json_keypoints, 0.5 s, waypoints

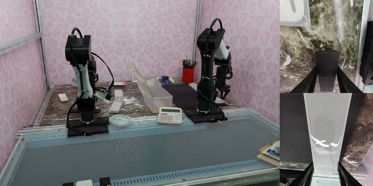R 123 -459 33, -3 3 -100, 9 -100 -3, 54. L 130 283 29, -5 1 -100, -97 25 5, 45. Camera -1050 275 520, 92 -20 -32, -21 -98 0
{"right": {"points": [126.8, -462.2, 152.7, 119.6, -421.7, 34.0, 126.2, -495.9, 31.6]}, "left": {"points": [136.4, 282.0, 148.7, 99.1, 290.9, 30.5, 161.5, 274.5, 27.2]}}

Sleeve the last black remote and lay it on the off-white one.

{"right": {"points": [202.5, -355.3, 245.6, 224.7, -393.8, 132.9, 227.5, -423.0, 148.3]}, "left": {"points": [205.9, 244.4, 269.0, 232.5, 257.3, 152.3, 251.5, 258.6, 158.5]}}
